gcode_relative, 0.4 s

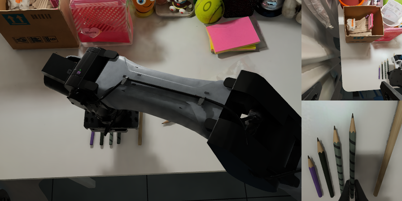R 203 109 19, -1 0 -100, -1 -100 0, 10. L 273 352 308, 47 -2 -88, -2 -100 1, 94. Camera 0 -5 709, 35 6 -93, 2 -100 -6

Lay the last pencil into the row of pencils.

T1 G91 G1 X0.2 Y-0.1 Z-0.8 A0.0 B0.0 C0.0 S21.1
T2 G91 G1 X0.0 Y0.0 Z0.0 A0.0 B0.0 C0.0 S94.6
